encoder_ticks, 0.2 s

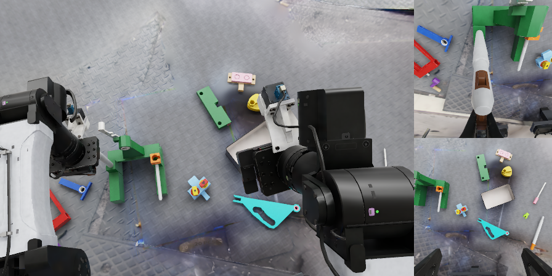R joints -13 76 98 -84 -6 -11, 274 -210 416, 47 0 -88, -1 -100 -1, 95. L joints -2 129 126 -95 2 5, 400 146 242, -14 -2 -99, -12 -99 3, 11. Camera 165 -64 875, 34 -10 -93, -29 -96 0
1899,2916,3157,1095,1980,1921,95,2021,3512,3482,968,2066,2101,11

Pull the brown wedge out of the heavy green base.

1899,2916,3157,1095,1980,1921,95,2032,3516,3486,969,2032,2086,0
